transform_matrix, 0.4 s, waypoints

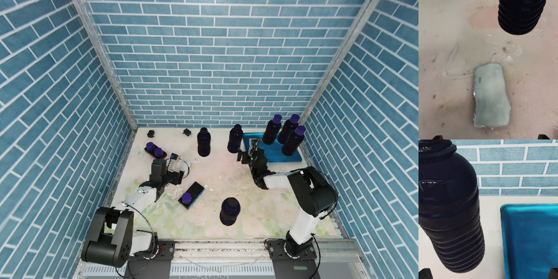R 464 -163 119, 96 6 -27, 6 -100 -2, 93. L 344 222 90, 72 -30 -63, -39 -92 0, 72. Camera -115 70 882, 65 -2 -76, -1 -100 2
right matrix: 0.273 0.060 0.960 0.464 0.001 -0.998 0.062 -0.163 0.962 -0.016 -0.272 0.119; gripper: 0.093
left matrix: 0.579 -0.386 0.718 0.344 -0.239 -0.922 -0.304 0.222 0.780 0.004 -0.626 0.090; gripper: 0.072

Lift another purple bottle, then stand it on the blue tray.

right matrix: 0.277 0.174 0.945 0.450 0.055 -0.985 0.165 -0.140 0.959 0.006 -0.282 0.104; gripper: 0.094
left matrix: 0.580 -0.385 0.718 0.344 -0.238 -0.923 -0.303 0.222 0.779 0.005 -0.627 0.090
